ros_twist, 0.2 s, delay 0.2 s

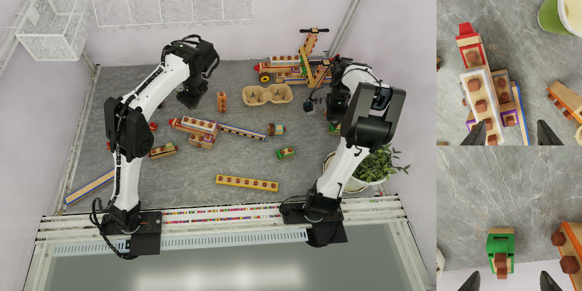R 339 -454 70, -5 -25 -97, 98 -22 1, 54. L 377 79 167, 19 8 -98, 84 -52 12, 45. Camera -163 7 844, 47 -1 -88, -6 -100 -2

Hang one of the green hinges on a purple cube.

right_twist: {linear: {x: 0.000, y: 0.000, z: 0.000}, angular: {x: 0.00, y: 0.00, z: 0.00}}
right_gripper: {position: 0.055}
left_twist: {linear: {x: 0.000, y: 0.000, z: 0.000}, angular: {x: 0.00, y: 0.00, z: 0.00}}
left_gripper: {position: 0.046}
